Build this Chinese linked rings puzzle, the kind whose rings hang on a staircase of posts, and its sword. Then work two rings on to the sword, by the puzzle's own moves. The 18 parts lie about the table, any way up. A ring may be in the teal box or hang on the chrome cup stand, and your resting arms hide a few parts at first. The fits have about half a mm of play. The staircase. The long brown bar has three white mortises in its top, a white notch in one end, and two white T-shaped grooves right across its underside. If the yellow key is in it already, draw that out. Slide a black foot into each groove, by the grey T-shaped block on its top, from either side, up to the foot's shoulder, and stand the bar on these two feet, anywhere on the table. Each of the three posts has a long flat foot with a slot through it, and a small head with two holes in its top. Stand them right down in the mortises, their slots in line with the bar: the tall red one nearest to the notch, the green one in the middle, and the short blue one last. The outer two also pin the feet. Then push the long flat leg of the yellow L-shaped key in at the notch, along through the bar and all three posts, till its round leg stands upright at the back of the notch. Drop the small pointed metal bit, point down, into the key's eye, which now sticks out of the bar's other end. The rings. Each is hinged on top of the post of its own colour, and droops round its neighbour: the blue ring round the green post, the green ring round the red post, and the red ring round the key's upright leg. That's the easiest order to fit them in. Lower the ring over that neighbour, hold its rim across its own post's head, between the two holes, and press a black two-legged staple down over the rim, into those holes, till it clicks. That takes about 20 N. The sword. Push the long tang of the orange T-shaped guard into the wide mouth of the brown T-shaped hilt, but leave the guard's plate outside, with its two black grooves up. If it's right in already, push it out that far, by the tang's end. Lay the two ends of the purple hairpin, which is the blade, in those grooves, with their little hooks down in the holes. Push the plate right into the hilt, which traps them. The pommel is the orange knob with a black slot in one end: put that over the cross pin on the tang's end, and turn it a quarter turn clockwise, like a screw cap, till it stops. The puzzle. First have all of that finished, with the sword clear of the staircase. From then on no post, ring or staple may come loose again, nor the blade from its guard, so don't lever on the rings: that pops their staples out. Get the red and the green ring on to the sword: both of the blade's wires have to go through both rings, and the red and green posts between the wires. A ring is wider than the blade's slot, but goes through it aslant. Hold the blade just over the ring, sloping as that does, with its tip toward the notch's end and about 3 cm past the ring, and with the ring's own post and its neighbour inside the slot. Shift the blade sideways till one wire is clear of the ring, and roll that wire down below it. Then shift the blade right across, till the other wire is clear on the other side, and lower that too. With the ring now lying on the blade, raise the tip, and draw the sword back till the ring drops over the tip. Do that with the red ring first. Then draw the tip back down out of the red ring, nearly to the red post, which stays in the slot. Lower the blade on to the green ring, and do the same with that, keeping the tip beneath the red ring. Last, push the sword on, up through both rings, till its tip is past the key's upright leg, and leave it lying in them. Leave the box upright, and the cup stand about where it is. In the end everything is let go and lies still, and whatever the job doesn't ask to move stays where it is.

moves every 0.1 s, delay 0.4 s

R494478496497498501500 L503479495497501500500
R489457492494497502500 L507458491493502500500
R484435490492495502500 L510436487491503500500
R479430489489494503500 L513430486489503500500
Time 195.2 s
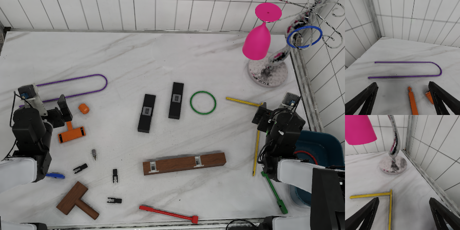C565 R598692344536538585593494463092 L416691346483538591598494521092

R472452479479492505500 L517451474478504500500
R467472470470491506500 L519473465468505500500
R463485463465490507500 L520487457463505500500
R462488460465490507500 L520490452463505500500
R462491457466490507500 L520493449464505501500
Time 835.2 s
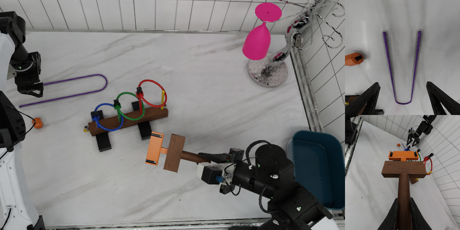C565 R530668296422544545521450584020 L406701362503600501474500597084

hold
hold
hold
L500509500
L500516501
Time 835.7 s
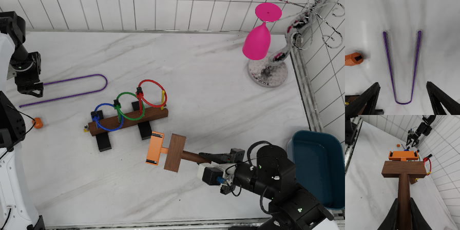C565 R530667296422543546521449584020 L406701362503600501474500597084

L500521500
L499516501
L499512503
L499509504503500501500
L500509503503500501500
L500508502503500501500
L499505503504500501500
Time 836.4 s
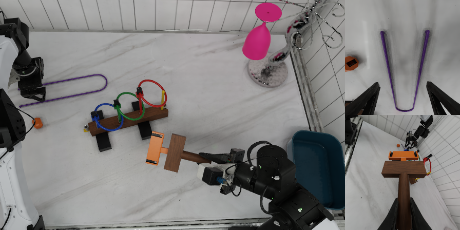C565 R530667296422543546521449584020 L406707361503600499474502597084

L498502504505500501500
L498498504505500501500
L499493504505500501500
L499491504504500501500
L499491503504500501500
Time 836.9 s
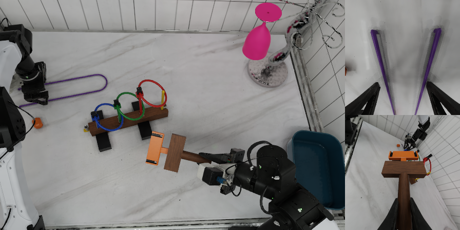C565 R530667296422543546521449584020 L406713361503600499474502597084

L499491503503500501500
L499491502
L499491501
L499491501
L499491501
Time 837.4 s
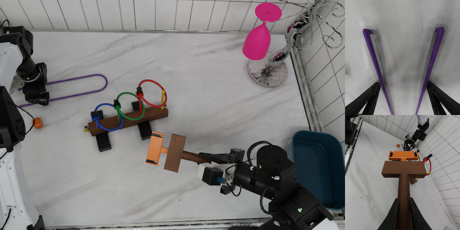C565 R530667296422543546521449584020 L406714361503600500474500597084

L499493502
L499497501
hold
hold
L499503500
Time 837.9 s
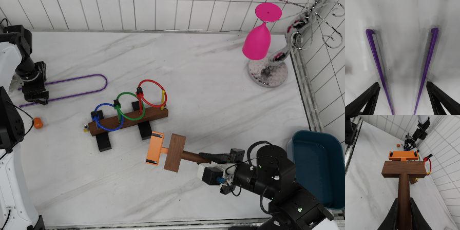C565 R530667296422543546521449584020 L406713362502600502474498597084

L499506500499500500500
L500509500
L500511500498500500500
L500511500
L500511499
L500511499
L500511499
L499511499
L499511499
L499511499
L500511499
L500509499
L500505499
hold
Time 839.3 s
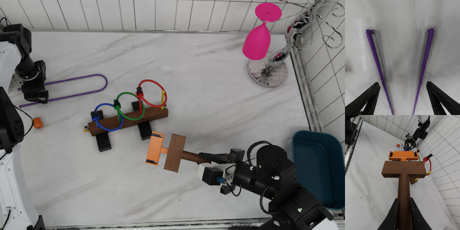C565 R530667296422543546521449584020 L406712362502600503474498597084

hold
L500501500500500500477
L500500500500500500477
L500500500500500500487
L500500500500500500490
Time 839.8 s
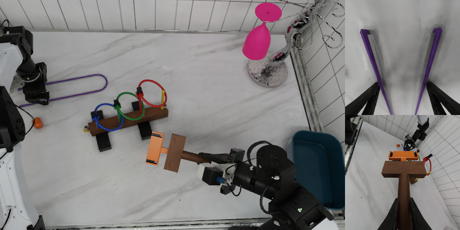C565 R530667296422543546521449584020 L406715362502600501474499597084

L500501500500500500490
L500500500500500500490
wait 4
R499500500501501504490 L500485500
R499499500503501509490 L500470500
R499498500503501509490 L501470499
R499494500502500502490 L498465495499505500490
R497487500501498495490 L496465488497511501490
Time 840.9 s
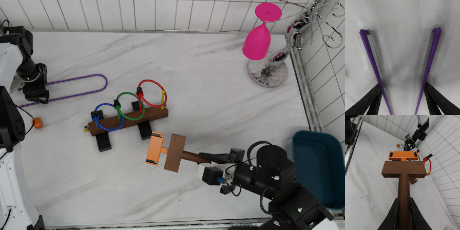C565 R530668296422543546521450584020 L406714362502600501475499597072

R497488500501498495490 L492464487498518503490
R499490500502499496490 L489467486498523504490
R500496498502499497490 L486467484499526504490
R500496498502499498490 L484461486501528505490
R499495498502499498490 L484455488503529505490
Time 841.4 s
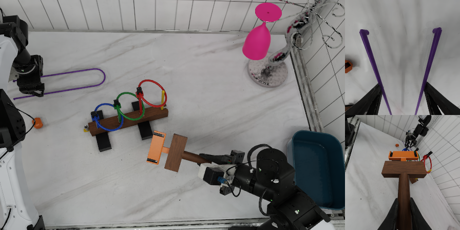C565 R530669296422542547524451584019 L405705364500600503480497598072

R499494498 L486451489504530506490
R499493499 L488452488504529506490
R500493500 L489457487503529506490
R500496500 L489461487503529506490
L489462487503528506490
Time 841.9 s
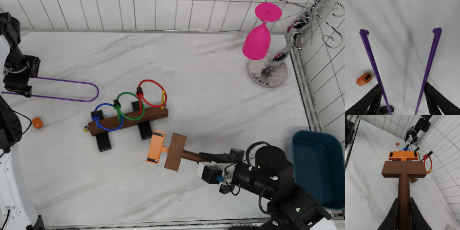C565 R530669296423544547523451584020 L399700360496600500511500599072

L490462489504529506490
L491461492505529506490
L493461493506530506490
L494463494506530506490
L496464494506530507490
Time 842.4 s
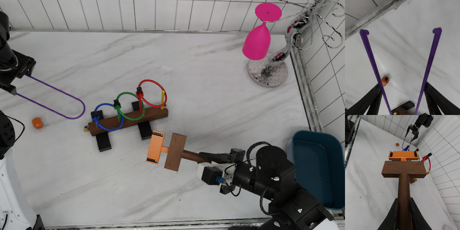C565 R530668296423544547522449583020 L395691356491600502544502590072

L497465494506529507490
L499466495507529507490
L501467495507529507490
L503468496507530507490
L504469497508530507490
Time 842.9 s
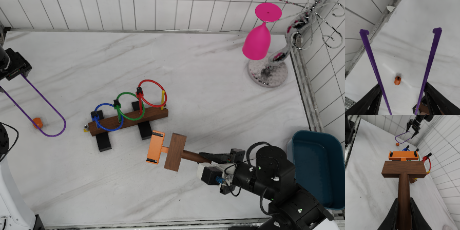C565 R530668296423544547522449583020 L393684354488599506572504569072

L507470498508530506490
L509471498508530506490
L512472500508530506490
L516474500508530505490
L520475500508531505490
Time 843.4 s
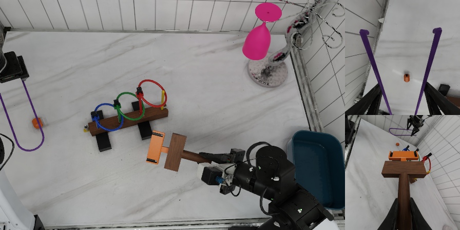C565 R530668296423544547522449583020 L393680351486598511591508541072

L522476500508531505490
L523477500509531505490
L523477501509531505490
L525478502509531504490
L526478503510531504490
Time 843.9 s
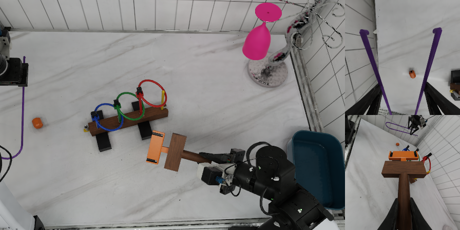C565 R530668296423544547522449583020 L396677350485597517599514508072

L527480502510531504490
L528481501509530504490
L529480502509530504490
L530481503510530504490
L531482502510531503490
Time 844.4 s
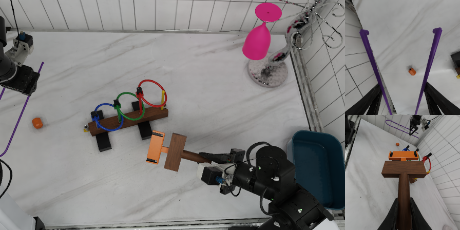C565 R530668296423544547522449583020 L404676349487597522594519472072

L531482501509531503490
L535478496510530503490
L538475491510530504490
L540469482511526503490
L539464479511523503490
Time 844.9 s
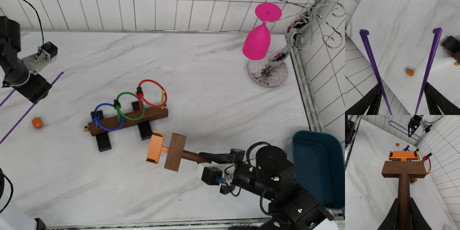C565 R530668296423544547522449583020 L414676349492596527578523441072

L537463476511520502490
L526470482509514501490
L524475478507513502490
L525478475506513503490
L531477469506515504490
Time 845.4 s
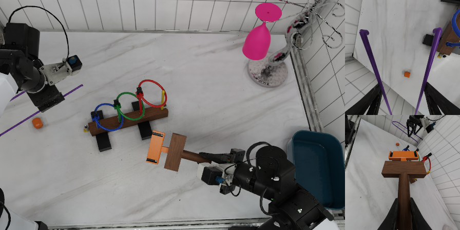C565 R530668296423544547522449583020 L428671344496594533553530421072

L525477475507512502490
L523478475507512502490
L524481473507512502490
L529482469506514503490
L524483475506512502490
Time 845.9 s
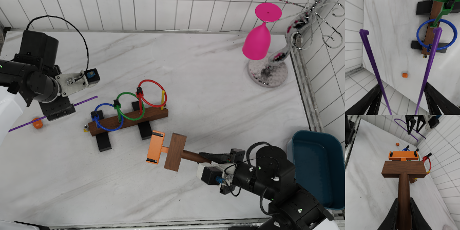C565 R530668296423544547522449583020 L440665337498593537536535414072

L522483476507511502490
L523486474507511503490
L528487468506514503490
L522487475506511501490
L519489476506509501490
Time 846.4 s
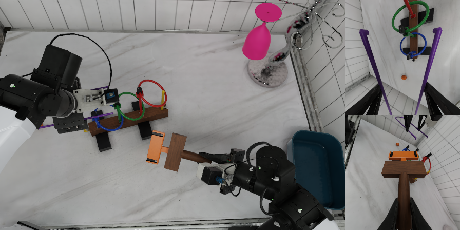C565 R530668296423544547522449583020 L452661328501591540519540410072

L521492474506510501490
L528493469507512502490
L521492476506509500490
L517492480506507499490
L514493484506505499490
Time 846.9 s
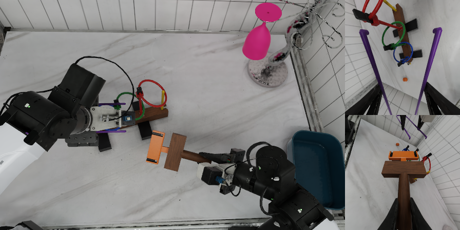C565 R530668296423544547522449583020 L463659319502590543500543410072

L515494482506506499490
L516494483505506498490
L511493488505504498490
L508492491505502497490
L504492494504501497490
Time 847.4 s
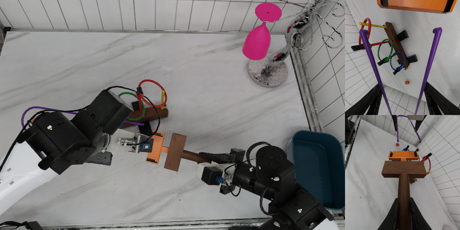C565 R530668296423544547522449583020 L474660310504589545483545412072

L503495497503500496490
L503498500503499496490
L504500501503499496490
L506501502503499496490
L508501504504499495490
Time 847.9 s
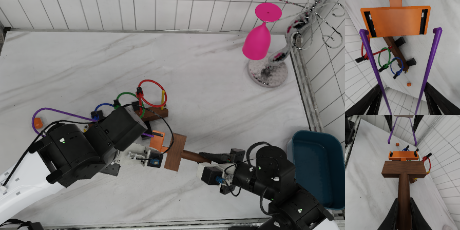C565 R530668296423544547522449583020 L479661305506589546476546415072

L508499504503499495490
L507498503503499495490
L506496502503499495490
L505494502503499495490
L504495501503499495490
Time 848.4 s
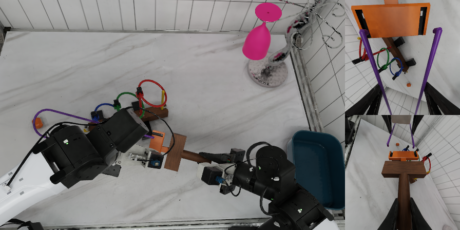C565 R530668296423544547522449583020 L479663305505589546475546415072

L504495501503499496490
L503495501503500496490
L502494500502500497490
L500494500502500497490
L500495500
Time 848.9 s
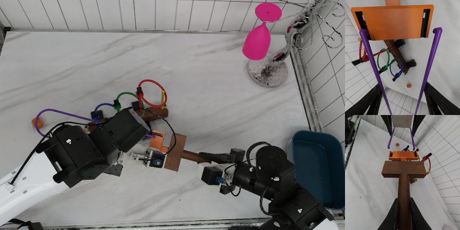C565 R530667296423544547522449583020 L480663306505588546476546415072

L500497500
hold
hold
hold
L501502500500500500490
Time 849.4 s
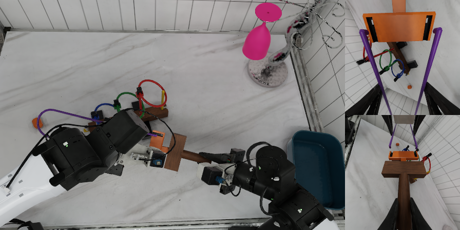C565 R530667296423544547522449583020 L481662306508587549478549416072

L501503500501500499490
L502504501502501498490
L503503501503501497490
L504500502504501495490
L505499503505501495490
L505498503504501496490
L505497502503501498490
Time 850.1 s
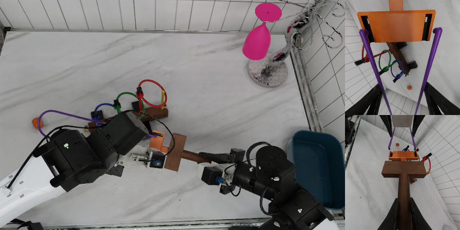C565 R530667296423544547522449583020 L481664306509587549478550416072

L504496502
L502497501
L501497501
L501498501
L501498501
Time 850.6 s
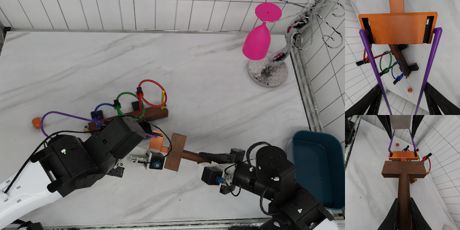C565 R530667296423544547522449583020 L481664306512585552479553418072

L501498501
hold
hold
hold
L501500501
hold
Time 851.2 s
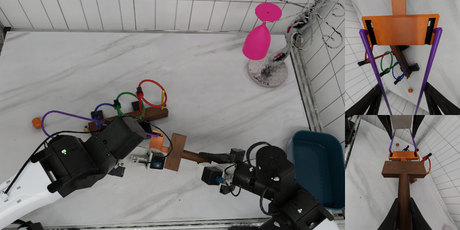C565 R530667296423544547522449583020 L482664307512584553479554418072

L501501501
L501502502499500501490
L501504502
L501505503
L502506504498499502490
L502507504498499502490
L503508505497499503490
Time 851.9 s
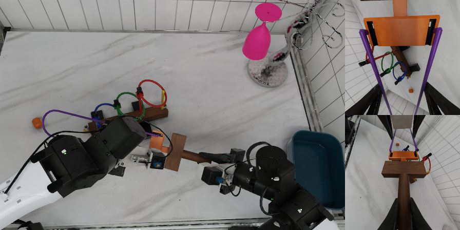C565 R530667296423544547522449583020 L482664307513584553479554419072

L502506504498499502490
L502504504
L501502503
L501502503
L501502502
L501502502
L501502502
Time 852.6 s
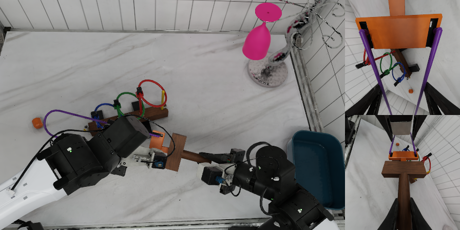C565 R530668296423544547522449583020 L483665307511585552478553418072

L501501502
hold
hold
hold
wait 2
L500500499
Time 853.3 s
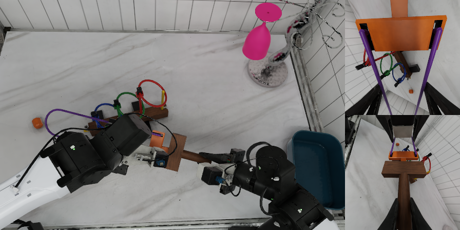C565 R530668296423544547522449583020 L483666308511585552478553418072

L502500499
L503500499
L504501499499501500490
L505501499
L505501498
L505501499
L505502500
L505503501499500500490
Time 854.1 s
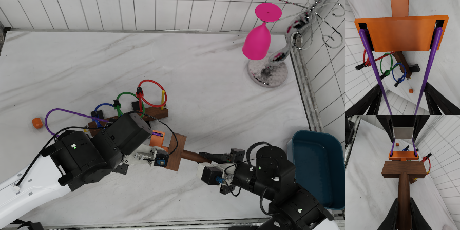C565 R530667296423543547522449583020 L483666308510585551478552418072

L505504501
L504504500
L503503500
L502502500
L502502499
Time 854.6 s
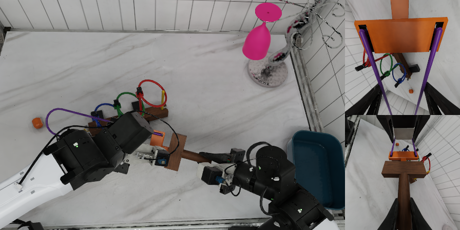C565 R530667296424544548522449583020 L484666309510586551477551417072

L503502499
L502502500
L502502500
L501502500
hold
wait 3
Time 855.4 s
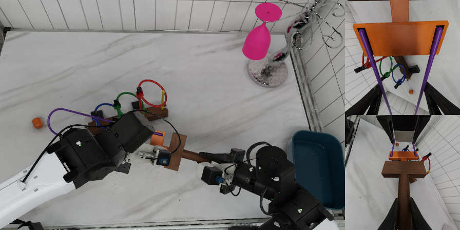C565 R530667296424544548522449583020 L485667309510586550477551417073

L500502501
L500503501500499501490
L500502501
hold
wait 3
R500499500 L501500501
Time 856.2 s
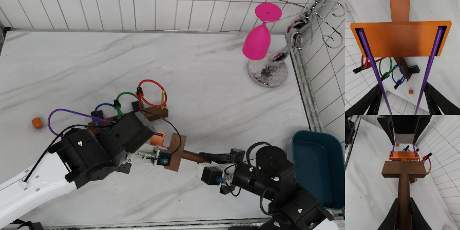C565 R530668296423544547522449583020 L485667309510586550478551417073

R499498500 L502500500
R499497500501499501490 L503499500
R498496501 L504498500
R498495500 L504497500
R497494500502498502490 L505496499
R497493500502498502490 L508496499500501498490
R496493500503498503490 L511495498500502497490
R496492500503498503490 L514495497500502496490
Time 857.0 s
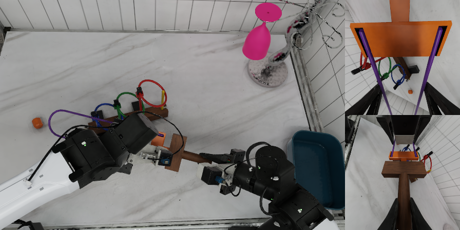C565 R531668296424545547522450584020 L485668309508586550478550417073

R496492500503497503490 L517494496500502496490
R495492500503497503490 L520494496500503495490
R495491499503497503490 L523493496499503494490
R494491498502497503490 L525494494499504493490
R494490498503497504490 L528493493499505492490
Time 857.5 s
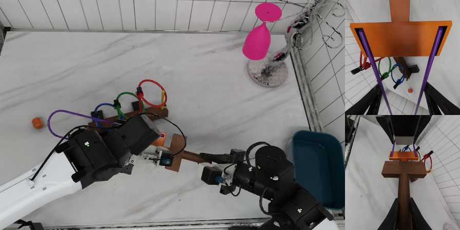C565 R531669296424545547522450584020 L485668309506586551478551417072

R494490498503497504490 L532493493498505491490
R493490498503496504490 L535493493498506490490
R493490499503496504490 L537493492498507489490
R493489499503496504490 L536493492498506489490
R493489498503497504490 L535493493498506489490
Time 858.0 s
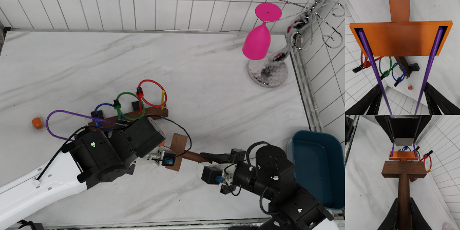C565 R531669296425545548522449583020 L485668309502585552478551417072

R495490499502498503490 L533493494498505490490
R496492499502498502490 L528494494498504491490
R497495499 L523495495499503493490
R497494499 L526495495499503492490
R497494499 L526495495499504492490
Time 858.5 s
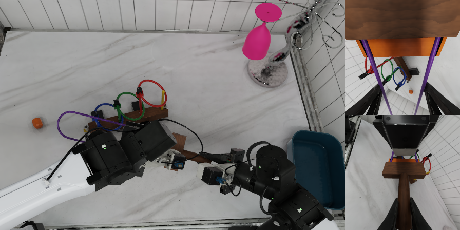C565 R530667296423543547522448583020 L493667307507585551477552417073

R497494499 L526495495499504491490
R497494499 L526495495498505491490
R497494499 L526495495498505491490
R497494499 L526495495498505491490
R497494499 L526495495498505491490
